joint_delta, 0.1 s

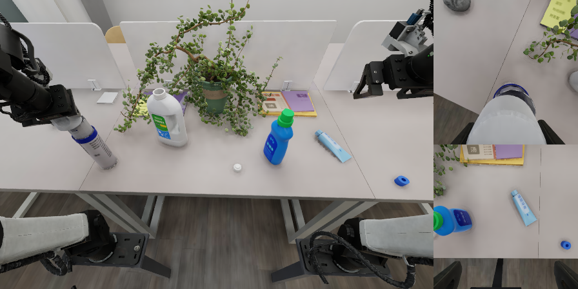R joints -12 77 99 -85 -5 -11, 273 -353 307, 47 -1 -89, 0 -100 1, 94. L joints 22 69 75 -65 -3 -3, 262 424 239, 45 24 -86, 43 -90 -2, 61. Camera -86 2 548, 64 3 -77, 3 -100 -1

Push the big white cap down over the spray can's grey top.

L499514491512518511493
